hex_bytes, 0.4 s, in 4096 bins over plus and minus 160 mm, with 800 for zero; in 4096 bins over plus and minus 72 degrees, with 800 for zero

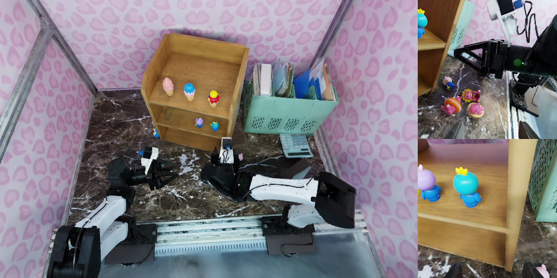R 46 790 377, -4 35 94, 100 8 1, 51. L -131 773 288, 98 2 18, 17 -46 -87, 47. Camera 972, -1 88 47, 100 1 0

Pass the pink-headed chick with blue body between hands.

5EA9D28DD6D05CD9336498008008008008008007C8
